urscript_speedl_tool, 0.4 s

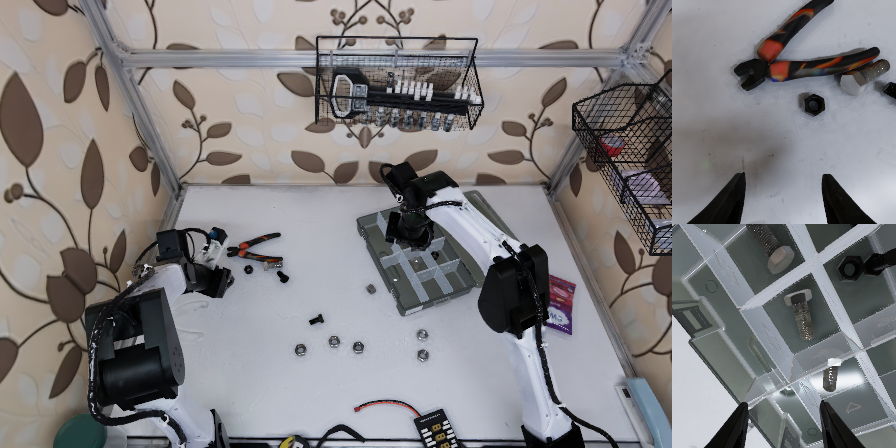R 153 789 575, -7 98 18, 97 11 -21, 49. L -292 826 508, 20 83 52, 93 0 -36, 54. Camera 881, -1 78 63, 100 1 0

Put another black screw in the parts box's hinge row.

speedl(in_tool([-0.059, -0.056, 0.006, 0.09, -0.08, -0.68]), a=5) # right
rq_move(120) # right
speedl(in_tool([0.000, 0.000, 0.000, 0.00, 0.00, 0.00]), a=5) # left
rq_move(108) # left
